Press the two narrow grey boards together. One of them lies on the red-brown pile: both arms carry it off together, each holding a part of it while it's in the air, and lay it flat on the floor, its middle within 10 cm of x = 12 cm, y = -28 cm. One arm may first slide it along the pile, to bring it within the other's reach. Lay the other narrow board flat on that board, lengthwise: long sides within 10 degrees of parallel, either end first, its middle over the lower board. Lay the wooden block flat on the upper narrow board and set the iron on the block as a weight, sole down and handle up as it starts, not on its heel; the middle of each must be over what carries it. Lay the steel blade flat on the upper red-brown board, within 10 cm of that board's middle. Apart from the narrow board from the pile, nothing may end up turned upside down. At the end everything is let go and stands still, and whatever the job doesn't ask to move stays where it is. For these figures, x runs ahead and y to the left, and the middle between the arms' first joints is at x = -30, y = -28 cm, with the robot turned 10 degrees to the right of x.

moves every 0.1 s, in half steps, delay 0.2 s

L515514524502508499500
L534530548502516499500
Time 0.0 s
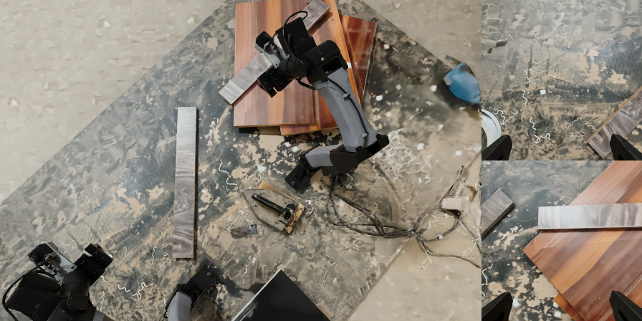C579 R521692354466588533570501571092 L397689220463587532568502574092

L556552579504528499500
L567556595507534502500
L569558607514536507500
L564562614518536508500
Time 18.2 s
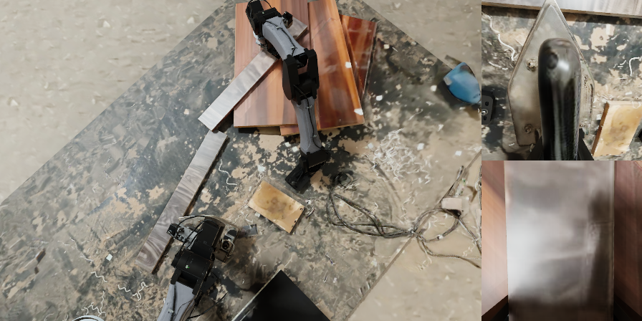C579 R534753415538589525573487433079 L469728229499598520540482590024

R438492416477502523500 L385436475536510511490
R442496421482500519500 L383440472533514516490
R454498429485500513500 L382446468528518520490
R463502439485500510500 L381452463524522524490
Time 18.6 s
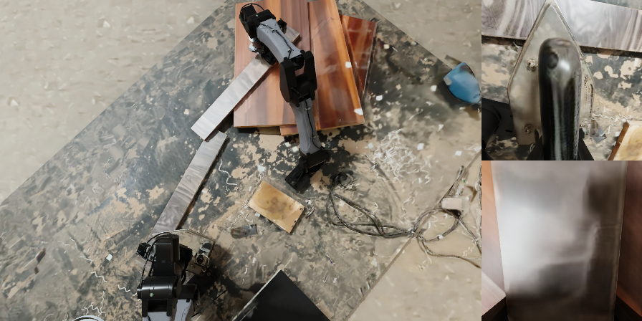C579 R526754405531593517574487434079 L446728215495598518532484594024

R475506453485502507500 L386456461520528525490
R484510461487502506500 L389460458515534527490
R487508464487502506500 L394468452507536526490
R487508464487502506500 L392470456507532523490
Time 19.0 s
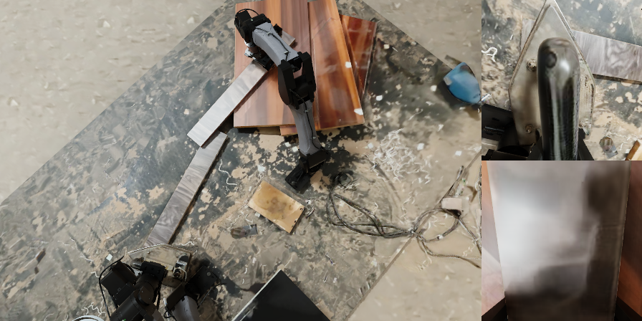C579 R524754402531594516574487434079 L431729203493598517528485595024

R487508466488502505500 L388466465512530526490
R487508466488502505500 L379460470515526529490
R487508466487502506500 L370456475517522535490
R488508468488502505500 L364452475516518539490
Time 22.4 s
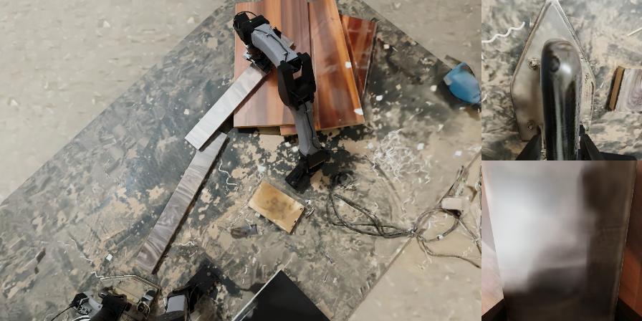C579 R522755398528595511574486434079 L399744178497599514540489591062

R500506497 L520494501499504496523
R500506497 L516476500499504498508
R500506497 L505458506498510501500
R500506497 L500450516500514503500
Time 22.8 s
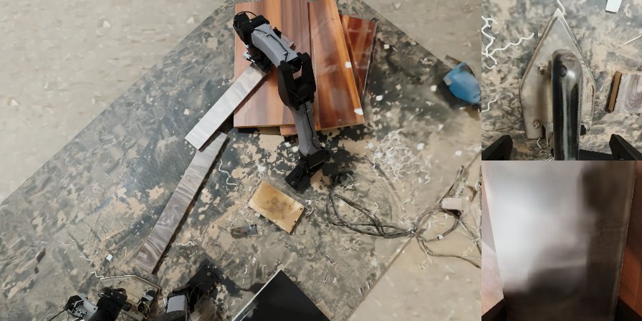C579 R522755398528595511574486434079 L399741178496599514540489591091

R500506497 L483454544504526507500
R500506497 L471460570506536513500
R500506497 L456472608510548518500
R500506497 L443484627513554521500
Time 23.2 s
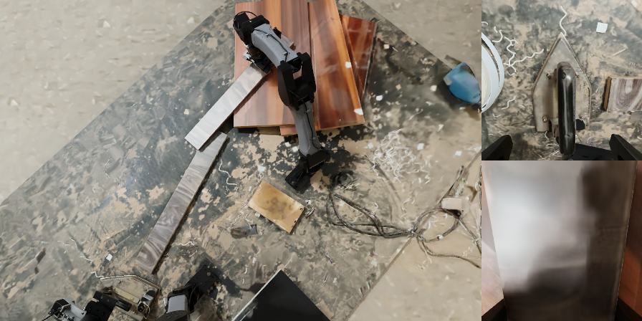C579 R522755398528595511574486434079 L393729182487598515546493588091

R502506496 L439496643514558519500
R500506497 L433506651516558521500
R500506497 L438510660518556521500
R500506497 L443508666520556523500
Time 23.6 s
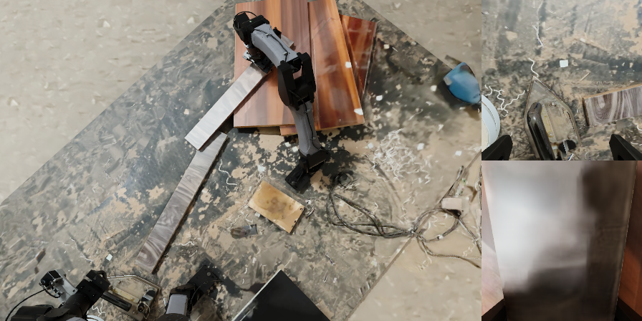C579 R522755398528595511574486434079 L386722202483595526569493572091

R500506497 L458510672521556521500
R500506497 L470514675520554520500
R500506497 L488520678520554517500
R500506497 L496522678522552516500
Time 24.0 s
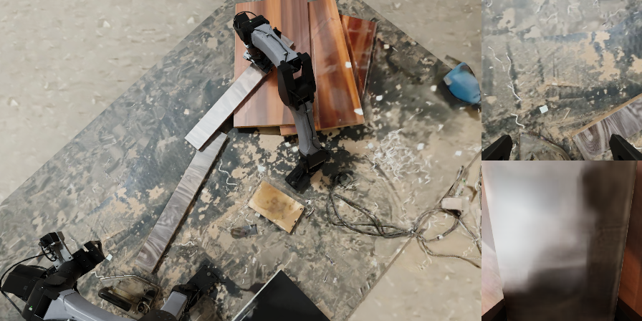C579 R522755398528595511574486434079 L381720228485591539586493550091

R500506497 L512526678523552514500
R500506497 L523528676522552513500
R500506497 L539530673523552512500
R500506497 L549532672522552510500
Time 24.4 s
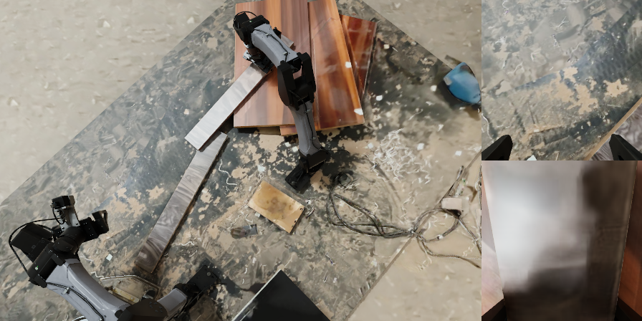C579 R522755398528595511574486434079 L384721253493586551596493526091

R500506497 L562536666522550507500
R500506497 L572540665522550507500
R500504497 L586546656521548506500
R500506497 L595548651522548504500
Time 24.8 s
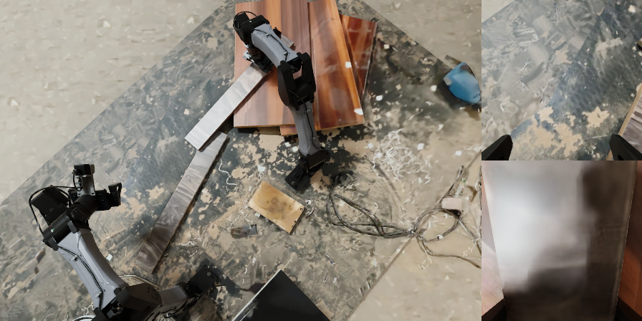C579 R522755398528595511574486434079 L394722277505581558600493501091

R500506497 L604550643522548504500
R500506497 L610552638521546503500
R500506497 L620558629520546501500
R500506497 L628562622520546501500
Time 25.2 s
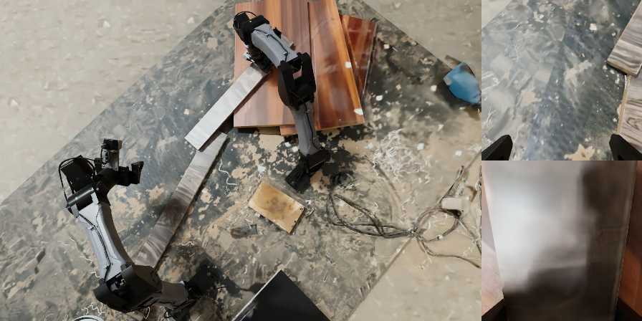C579 R522755398528595511574486434079 L411726298520576561597492478091

R500506497 L634568608518546500500
R500506497 L636572601517544498500
R500506497 L632576587516540497500
R500506497 L625580577514538498500
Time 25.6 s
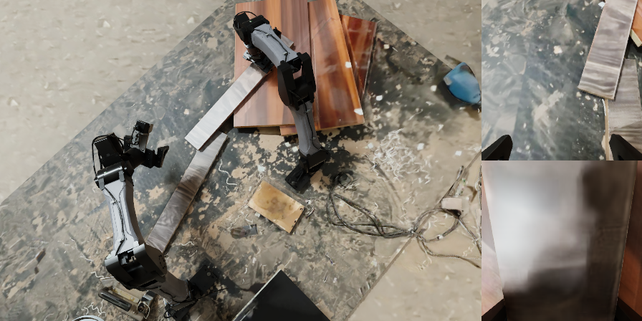C579 R522755398528595511574486434079 L431732313535572560590491458091

R500506497 L614580560511534498500
R500506497 L601578552511530498500
R500506497 L585572540511526498500
R500506497 L573566535510522499500
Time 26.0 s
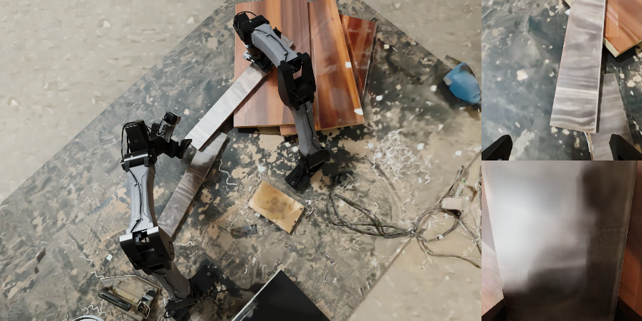C579 R522755398528595511574486434079 L448740322546570555582490444091

R500506497 L551554528508518501500
R500506497 L535544522508514501500
R500506497 L523540514508510501500
R500506497 L520542511507508502500
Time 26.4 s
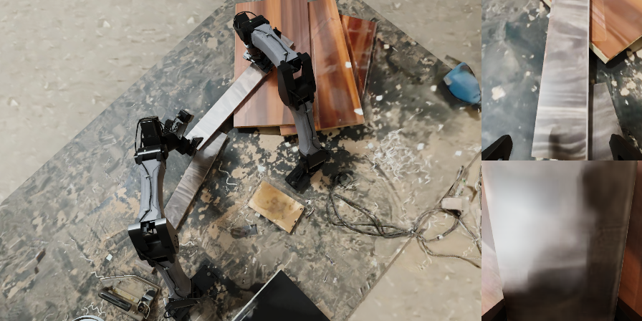C579 R522755398528595511574486434079 L455743325550569553579489439091

R500506497 L519544510507508502500
R500506497 L518546508504508502500
R500506497 L518546505504508502500
R500506497 L514540501501506502500
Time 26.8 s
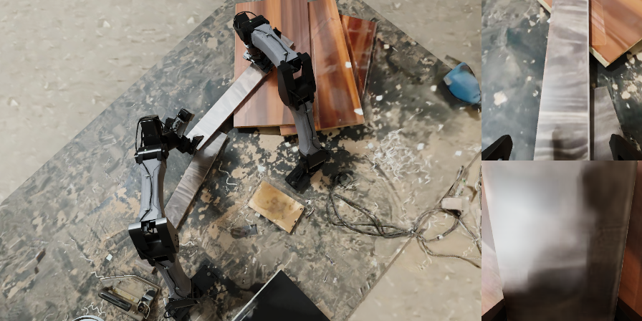C579 R522755398528595511574486434079 L456744326551567554578491438091

R500506497 L508522501
R500506497 L501500504
R500506497 L497492505
R500506497 L498494501
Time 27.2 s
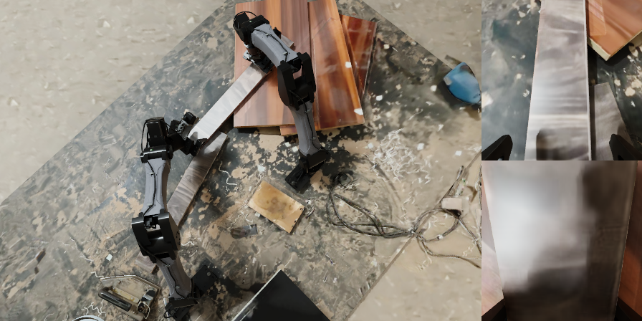C579 R522755398528595511574486434079 L458749326552568552576491436091

R500506497 L499496498
R502506499 L499496498
R502506499 L500498497
R500504497 L499496498
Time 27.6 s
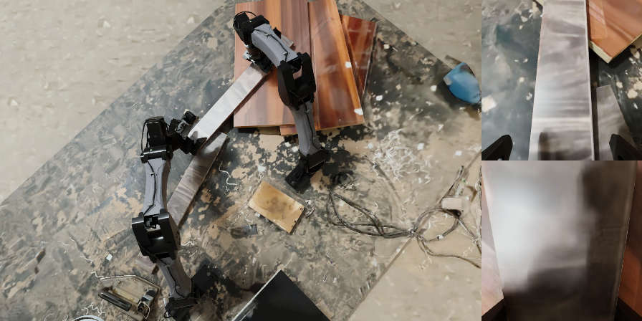C579 R522755398528595511574486434079 L458749326552567553576492436091

R500506497 L499496498
R502506499 L499496498
R500506497 L499496498
R502506499 L499496498
R502506499
R502506499
R502506499
R502504499
R502504499
R502506499 L499510498496500498500
R502506499 L497524497493500498500
R502506499 L497542497490500498500
R502506499 L499560496487500498500
R502506499 L500576494485500498500
R502506499 L499582493482500497500
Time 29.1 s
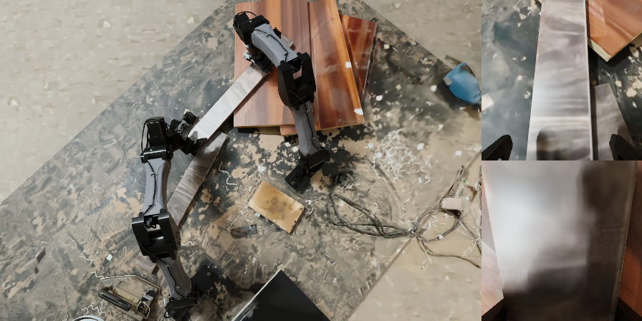C579 R522755398528595511574486434079 L458752326552568551576489436091

R502506499 L499570493485500498500
R502506499 L498554494489500499500
R502506499 L499534498494500500500
R502506499 L498524501
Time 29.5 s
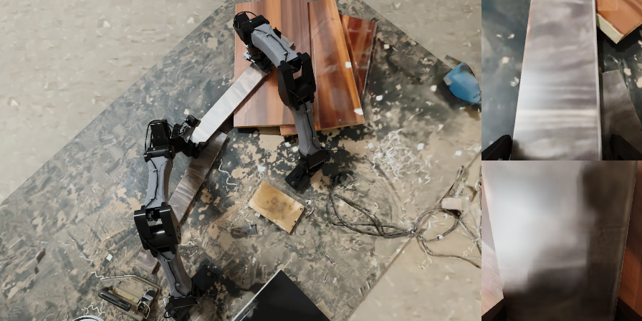C579 R522755398528595511574486434079 L458761324553571546576484437091

R502506499 L497512503
R502506499 L495504504500500500500
R502506499 L495504504
R502506499 L497504505
R502504499 L498504504
R502504499 L498504504
R502506499 L498504504
R502506499 L498504504
R502506499 L498506504
R502506499 L498510501
R502504499 L499512498
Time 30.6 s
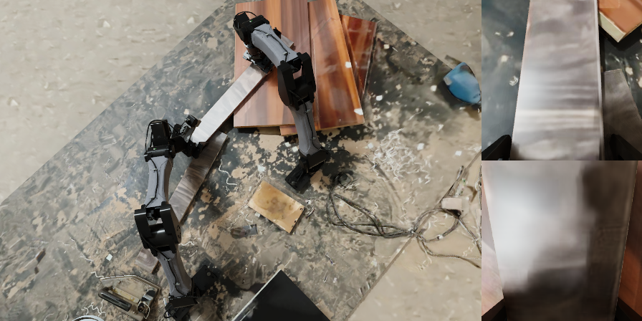C579 R522755398528595511574486434079 L458760325553571547576485437091

R502506499 L500514497
R502506499 L500508497
R502506499
R502504499
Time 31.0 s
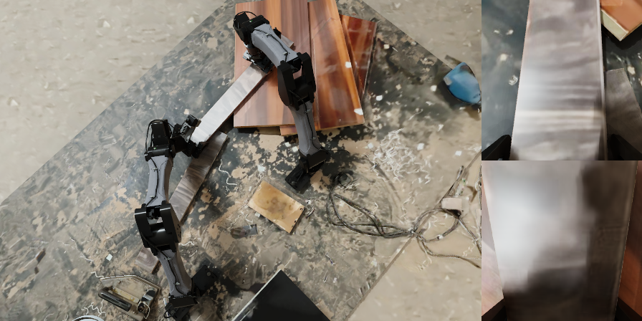C579 R522755398528595511574486434079 L458762325553571546576484437091

R502506499
R502506499
R502506499
R502506499
R502504499 L500498500500500500471
R502504499 L500498500500500500471
R502504499 L501498502502500499484
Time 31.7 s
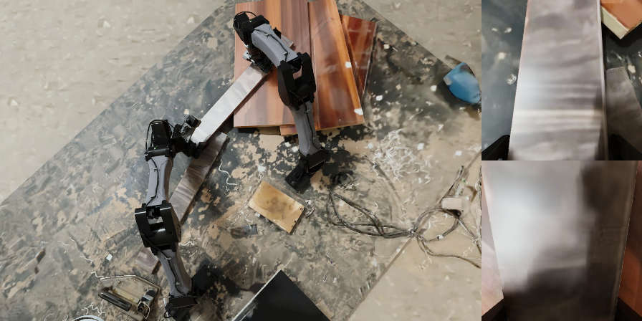C579 R522755398528595511574486434079 L458762325553571546576484437079

R502506499 L500498500502500499484
R502504499 L500498500502500499484
R501490504503500500500 L501482507507500499490
R498476510508498501500 L502468511513502499490
R495456512511498501500 L499450514516502500490
R493440514515498502500 L497432518521502500490
R486420512518496505500 L493412514524502500490
R481402509519496507500 L489394512530502501490
R465394496519494510500 L479384494528502502490
R450388485518492511500 L470376481530500503490
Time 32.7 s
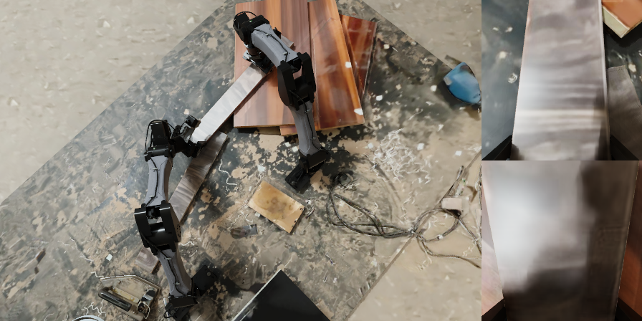C579 R522754397527596510574486434079 L457762324553571546576484437079

R430394471514490517500 L454382463528496505490
R416408459510490521500 L447394448527496506490
R402422448505488524500 L435410435525494507490
R391430441504488529500 L427422428526494509490
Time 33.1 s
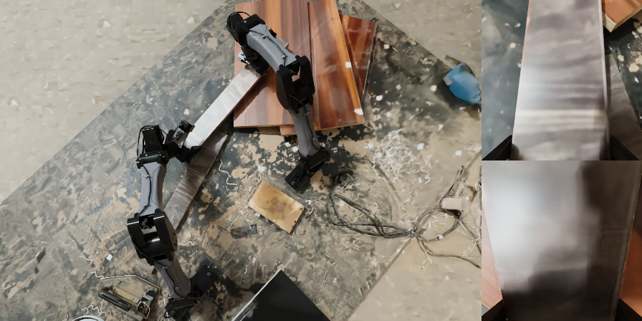C579 R513749390523597508576487436079 L451755315551572548578486439079

R383434435502488530500 L422430422526492512490
R380434435502488533500 L419436422526492512490
R378434434500488534500 L420442424527494513490
R378436434499488535500 L420448424525494513490
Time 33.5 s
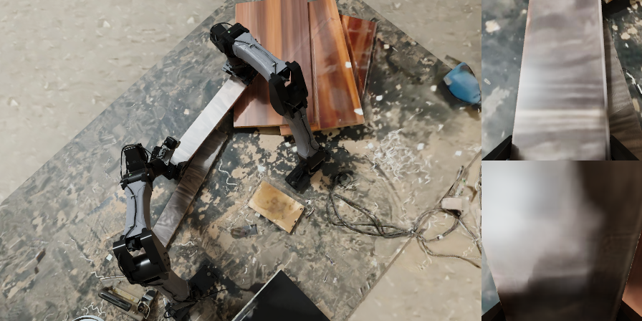C579 R497748376513599501580490441079 L439752298545574550582489443079

R377440432498486534500 L422454420523492514490
R376446431496486535500 L422460417520492514490
R373454428494486532500 L425466411516490512490
R372466426491484532500 L425476408511490512490
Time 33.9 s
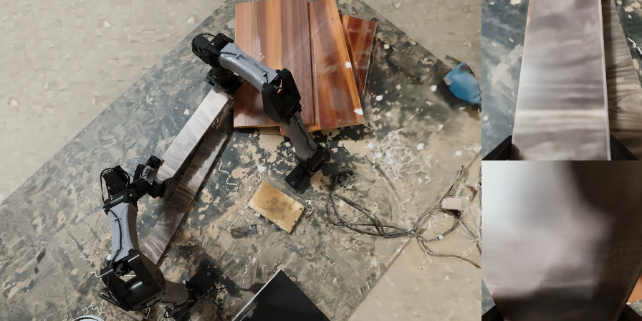C579 R478744362499600496584498445079 L424750282538573557585497447079

R377480426488486529500 L433486407506490510490
R387488426487486527500 L441494408502492509490
R401494435487488525500 L450504419502494506490
R408498443488490523500 L454510429501494507490
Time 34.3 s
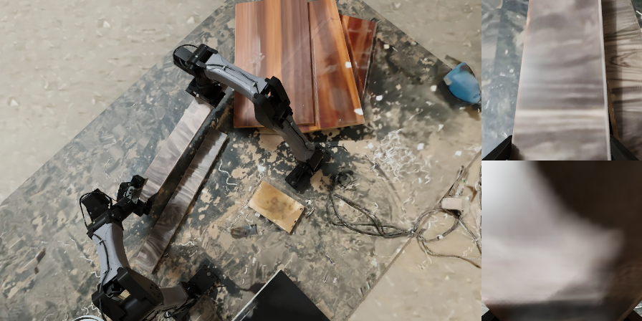C579 R464745351492599489586501449079 L413750269534573560587500451079

R415508454493490519500 L460520439501496507490
R423516461498492515500 L465530448501496504490
R430520468498494515500 L469538458
R438524474499496514500 L473544466501500504490
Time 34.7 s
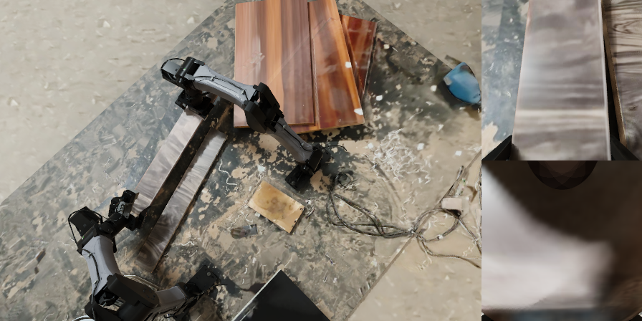C579 R454751342490598482588500452079 L407753258532574560589499454079

R446520481502496514500 L478544474
R448516487503498516500 L480540480504500505490
R454514495503498516500 L485538489504500505490
R459516501503498516500 L489538494504500505490
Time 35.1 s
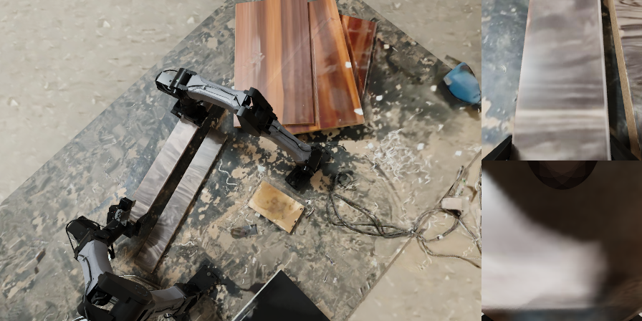C579 R451758337492598480588498453079 L404760253532574559589497454079

R464520505502496514500 L492536497502500506490
R467522505502498514500 L495534497502500506490
R470524505502496511500 L493528495504500507490
R471526507504496510500 L493522495502500509490
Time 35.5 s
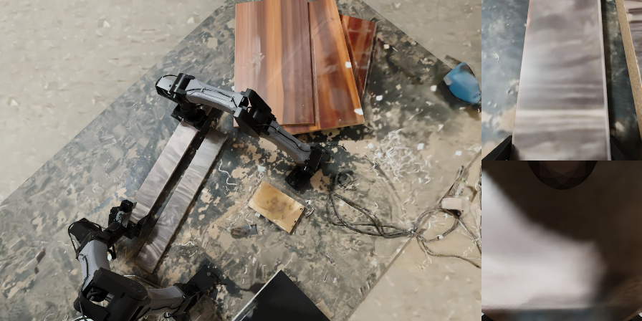C579 R451763336493598480588497453079 L404765252533574558589496454079

R476526505502496506500 L493522495501500507490
R484530503 L498522494498500507490
R486524505 L499522496
R487516503 L499522496
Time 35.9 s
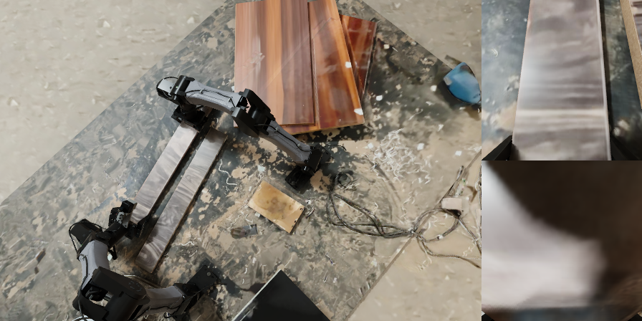C579 R450767336492597479588497453079 L403766252533574559589497454079

R487516503 L498522494
R487516503 L498522494
R487516503 L498520494
R487516503 L498522494
R487516503 L498520494
R487516503 L498520494
R487516503 L498520494
